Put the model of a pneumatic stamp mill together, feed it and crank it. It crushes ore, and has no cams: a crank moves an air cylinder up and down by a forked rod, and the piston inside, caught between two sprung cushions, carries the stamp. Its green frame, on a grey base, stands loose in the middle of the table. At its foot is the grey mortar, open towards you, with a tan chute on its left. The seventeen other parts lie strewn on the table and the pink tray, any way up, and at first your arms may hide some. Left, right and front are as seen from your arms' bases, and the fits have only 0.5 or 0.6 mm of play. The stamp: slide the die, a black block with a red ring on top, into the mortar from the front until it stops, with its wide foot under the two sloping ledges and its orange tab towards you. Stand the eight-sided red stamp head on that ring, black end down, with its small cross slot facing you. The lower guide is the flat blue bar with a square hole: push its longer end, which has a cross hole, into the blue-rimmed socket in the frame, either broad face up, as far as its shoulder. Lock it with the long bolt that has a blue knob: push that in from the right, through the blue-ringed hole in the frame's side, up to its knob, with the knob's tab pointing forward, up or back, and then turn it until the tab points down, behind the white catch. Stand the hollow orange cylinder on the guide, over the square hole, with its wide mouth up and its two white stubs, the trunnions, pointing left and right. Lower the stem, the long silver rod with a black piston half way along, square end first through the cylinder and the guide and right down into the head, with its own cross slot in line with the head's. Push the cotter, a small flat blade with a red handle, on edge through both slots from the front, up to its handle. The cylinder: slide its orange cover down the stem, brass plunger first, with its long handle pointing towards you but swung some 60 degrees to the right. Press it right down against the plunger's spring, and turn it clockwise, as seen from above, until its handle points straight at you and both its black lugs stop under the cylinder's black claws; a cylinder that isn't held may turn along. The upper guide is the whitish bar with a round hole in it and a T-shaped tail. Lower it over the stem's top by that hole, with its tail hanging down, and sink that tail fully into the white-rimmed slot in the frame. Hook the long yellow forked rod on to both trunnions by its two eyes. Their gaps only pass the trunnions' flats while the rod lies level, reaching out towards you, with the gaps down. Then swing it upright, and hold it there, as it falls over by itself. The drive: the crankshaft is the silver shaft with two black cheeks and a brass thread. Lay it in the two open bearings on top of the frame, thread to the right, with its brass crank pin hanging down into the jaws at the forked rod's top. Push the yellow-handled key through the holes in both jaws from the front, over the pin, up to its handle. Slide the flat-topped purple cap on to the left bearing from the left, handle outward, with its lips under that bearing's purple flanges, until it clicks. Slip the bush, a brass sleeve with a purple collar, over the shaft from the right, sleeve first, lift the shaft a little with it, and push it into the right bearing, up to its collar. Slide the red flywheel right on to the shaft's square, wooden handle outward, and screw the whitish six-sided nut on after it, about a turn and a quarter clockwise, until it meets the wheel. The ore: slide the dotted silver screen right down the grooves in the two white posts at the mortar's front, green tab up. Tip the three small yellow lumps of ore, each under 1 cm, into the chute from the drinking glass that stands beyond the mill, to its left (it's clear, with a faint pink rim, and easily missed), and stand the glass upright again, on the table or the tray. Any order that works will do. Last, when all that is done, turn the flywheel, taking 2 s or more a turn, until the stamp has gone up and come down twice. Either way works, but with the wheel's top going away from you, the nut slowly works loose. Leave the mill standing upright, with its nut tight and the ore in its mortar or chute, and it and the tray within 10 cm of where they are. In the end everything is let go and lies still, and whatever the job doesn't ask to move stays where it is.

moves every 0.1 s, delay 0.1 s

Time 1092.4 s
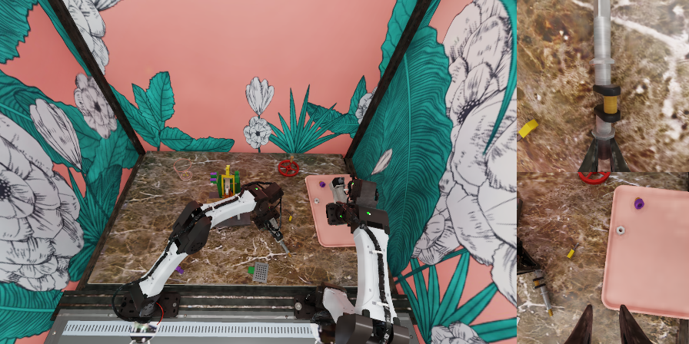C551 R562676348494582556598494519025 L517721347531595492416523452012

L500478501
L500480501
L501481502
L502481503502500498490
L503481504503500498490
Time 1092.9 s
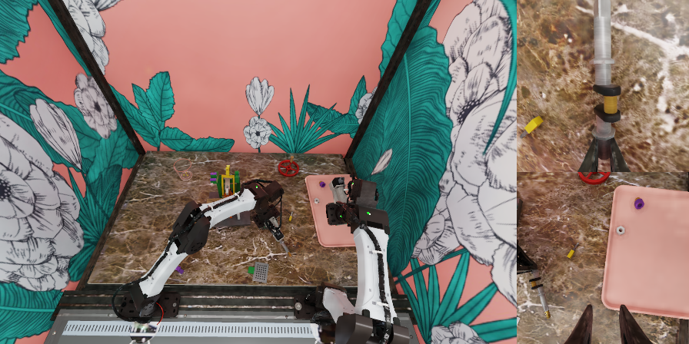C551 R562676348494582556598494519025 L517720347530595491415522451012

L503481504503500498490
L503482504503500498490
L503482504503500498490
L503483504503500498490
L503482504503500498490
L503483504503500498490
L503482504503500498490
L503483504503500498490
L503483504503500498490
L503483504503500498490
L503483504502500498490
R497503499500497501500 L500481507505498498490
R494506498501495503500 L498482509508496498490
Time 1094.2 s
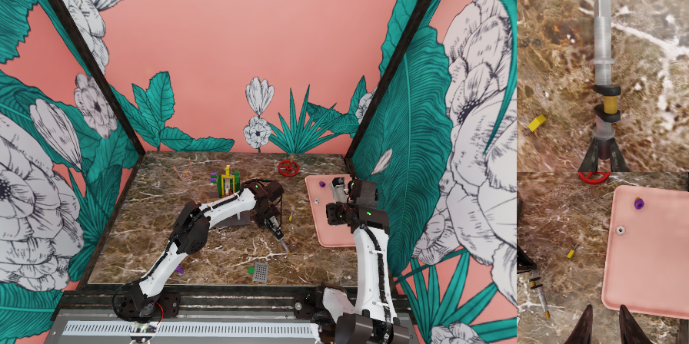C551 R562676348494582557598495519025 L517718347530595491415522451012

R490506496503490506500 L496471511511491495490
R487506495505486509500 L496453513515486491490
R484505490505483512500 L499435516519482485490
R479504487506480514500 L502427519521480482490
R476504487506478516500 L501430518521479480490
